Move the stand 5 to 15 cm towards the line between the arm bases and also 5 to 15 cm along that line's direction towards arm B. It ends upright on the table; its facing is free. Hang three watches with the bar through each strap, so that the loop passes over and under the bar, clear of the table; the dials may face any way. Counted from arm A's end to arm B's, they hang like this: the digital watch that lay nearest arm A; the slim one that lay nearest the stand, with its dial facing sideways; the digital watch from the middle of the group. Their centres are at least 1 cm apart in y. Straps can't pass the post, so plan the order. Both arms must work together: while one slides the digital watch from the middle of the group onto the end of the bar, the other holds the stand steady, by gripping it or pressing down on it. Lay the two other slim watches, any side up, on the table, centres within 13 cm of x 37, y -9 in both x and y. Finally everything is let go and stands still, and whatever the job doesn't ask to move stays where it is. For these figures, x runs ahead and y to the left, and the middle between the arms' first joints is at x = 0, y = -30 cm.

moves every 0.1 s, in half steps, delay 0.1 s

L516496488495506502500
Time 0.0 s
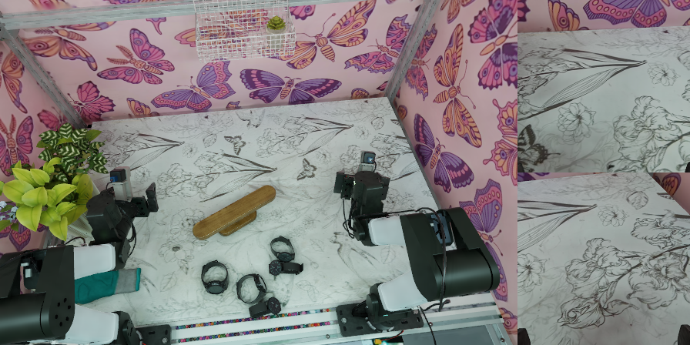C558 R568695371521542588598494480092 L409690362500536593600500500093

L532490479489512503500
L545484470484516505495
L555484464481520505495
L571490453471528507493
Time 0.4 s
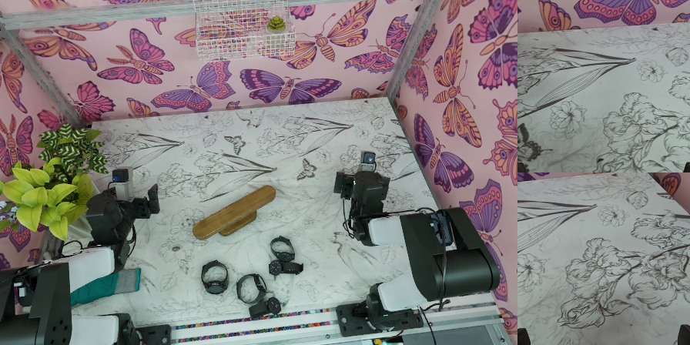C558 R568695371521542588598494480092 L414687359505539592600502494089

L585490443463534509500
L597484433460538510494
L600486425455540511500
L597498417449540513494
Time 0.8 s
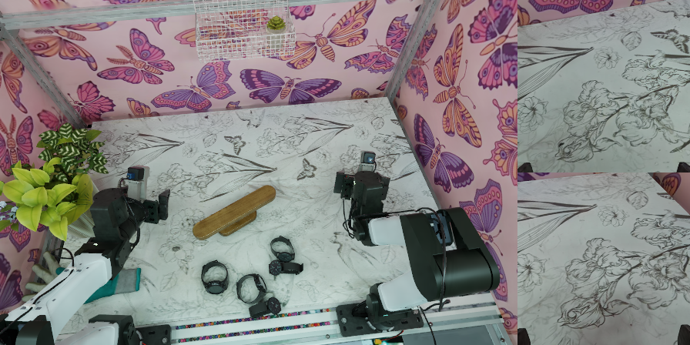C558 R568695371521542588598494480092 L429680352519550585597504476082

L593504413448538514495
L587506407448538514493
L582504404450536515495
L576502403452534516494
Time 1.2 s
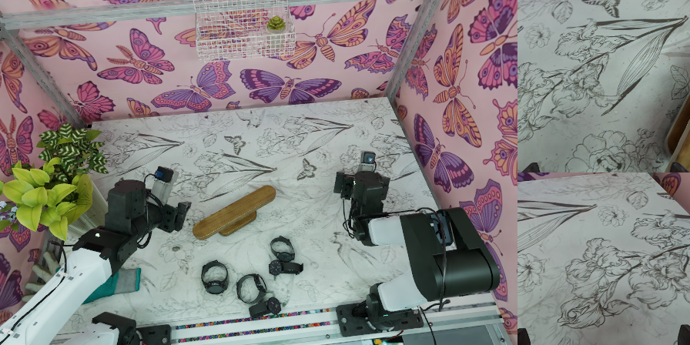C558 R568695371521542588598494480092 L444678342532566568590502457075

L574504402454534516495
L568512401458532522493
L563516400460530526495
L558516402466530531494
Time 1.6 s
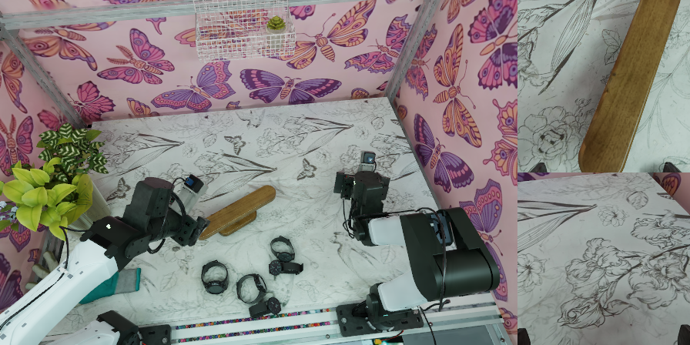C558 R568695371521542588598494480092 L461677327539581544576499435066

L553514406471528534500
L549518406476528539494
L546520407477528540495
L542524406480528539493
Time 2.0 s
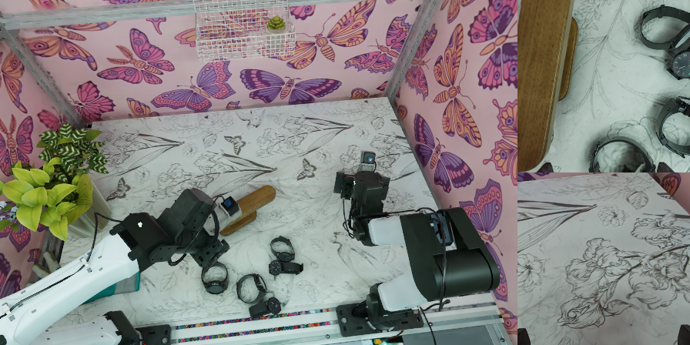C558 R568695371521542588598494480092 L474679311533591526560501420058

L539524407480526539495
L539524407480526539494
L541524408480526539500
L534522416484524537495
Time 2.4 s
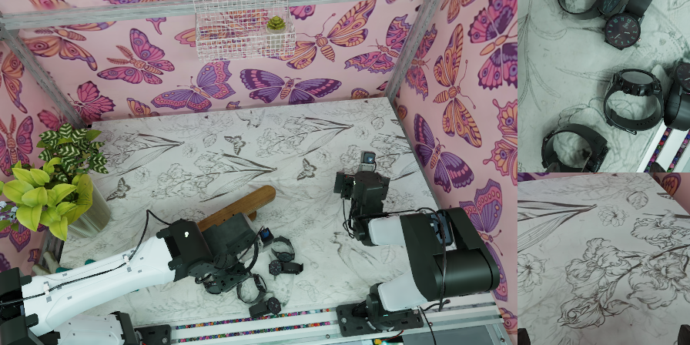C558 R568695371521542588598494480092 L485684296521597511543502410051

L526520421485522535500
L516514435488518530500
L509510448490514526500
L500506459490510522500
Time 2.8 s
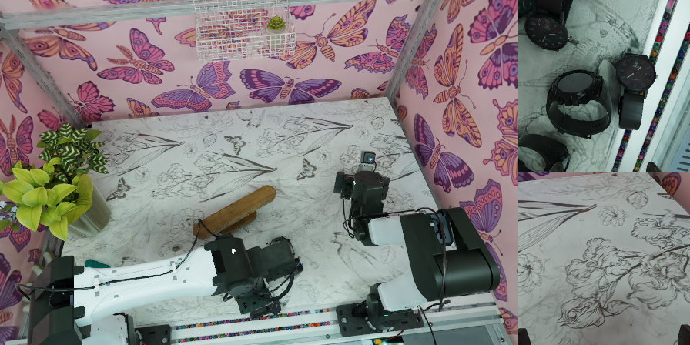C558 R568695371521542588598494480092 L493687286510599505530501405048

L497504464491508520500
L493502471492506518500
L492502473493504517500
L487500479494502515500
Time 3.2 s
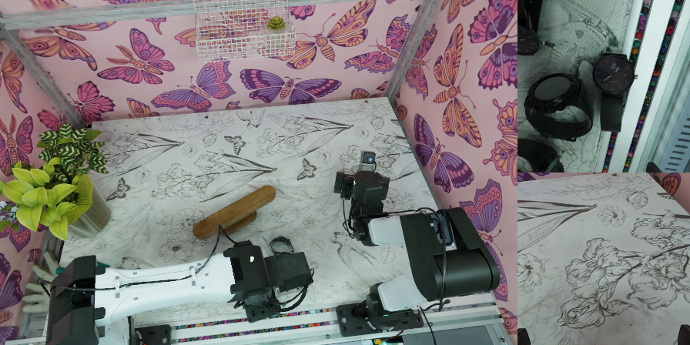C558 R568695371521542588598494480092 L495688283505600503525501403048

L484500484495500513500
L484498488494500510500
L485498489494498510500
L485498489495498509500
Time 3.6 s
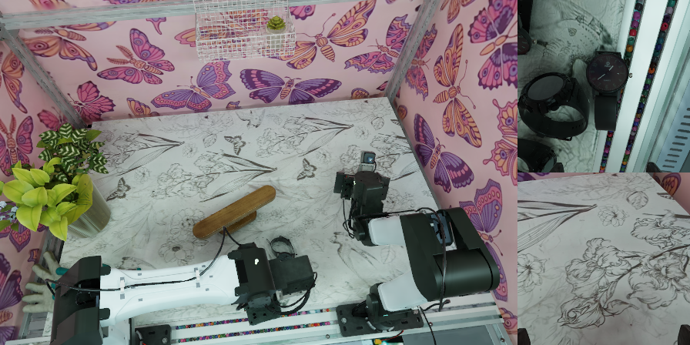C558 R568695371521542588598494480092 L495688282504600502525501403048

L485498489497498510500
L484498491497498510500
L484498491497498510500
L484498491497498510500
L484498491497498510500
L484498491497498510500
L486500492495500509500
L490500494497500505500
L493500496
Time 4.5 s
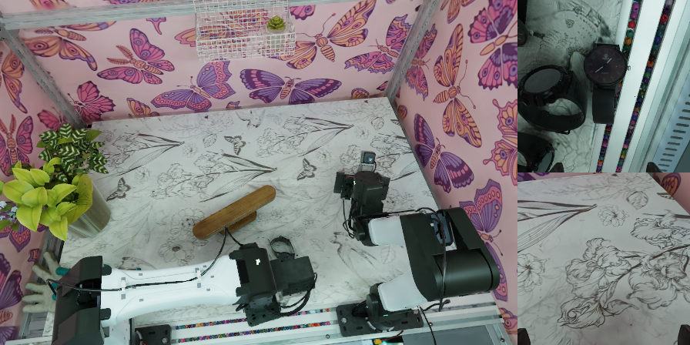C558 R568695371521542588598494480092 L494688281501600501525501403048

L497500498
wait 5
L497530498499502502500
L497554501
L495560502
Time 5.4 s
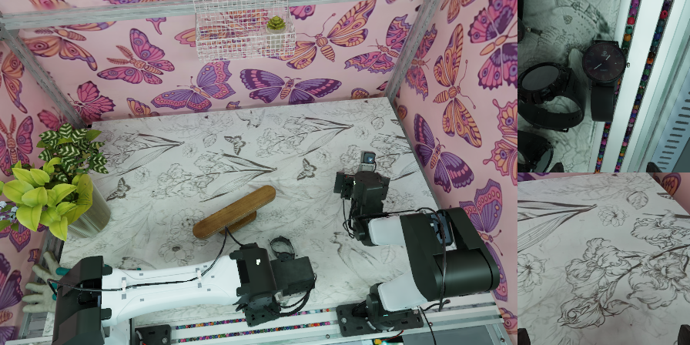C558 R568695371521542588598494480092 L493690281500600500525500403048

L498564503500504500500
L504556505500506496500
L506550506500506496500
L506546506500506496500
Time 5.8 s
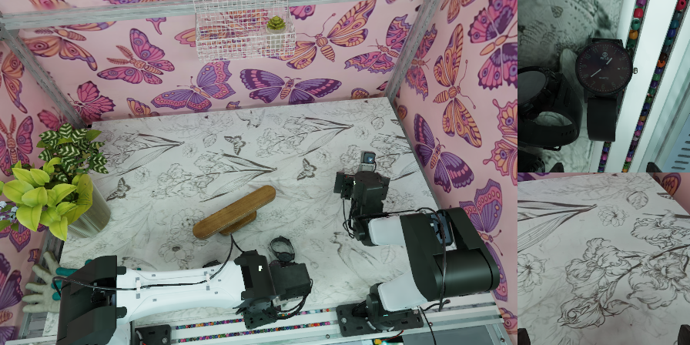C558 R568695371521542588598494480092 L492699280498600500524500403048

L507540504
L504536505
L502526504
L501524503
